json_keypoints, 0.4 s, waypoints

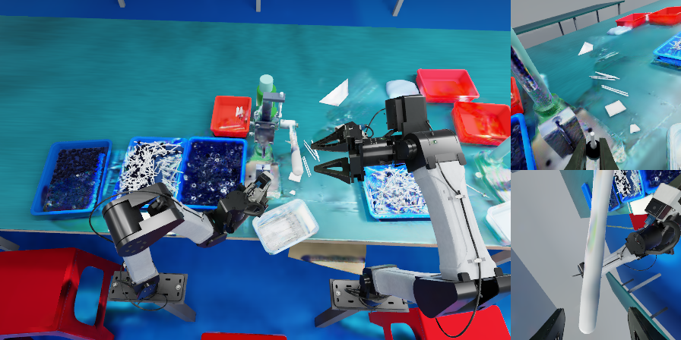R 203 -113 360, 3 96 -29, -37 -26 -89, 56. L 287 -15 85, 80 -56 -23, -60 -78 -17, 13. Camera -165 14 904, 52 1 -85, 3 -100 1
{"right": {"points": [199.0, -228.1, 395.5, 216.6, -103.5, 393.8, 188.7, -123.4, 326.4]}, "left": {"points": [191.3, 52.0, 112.1, 277.1, -28.0, 82.1, 296.7, -2.4, 87.8]}}

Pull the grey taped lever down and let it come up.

{"right": {"points": [193.9, -222.9, 401.2, 215.5, -98.9, 399.6, 178.4, -116.7, 335.3]}, "left": {"points": [212.5, 48.2, 117.3, 312.9, -13.6, 90.4, 325.4, 13.9, 90.8]}}
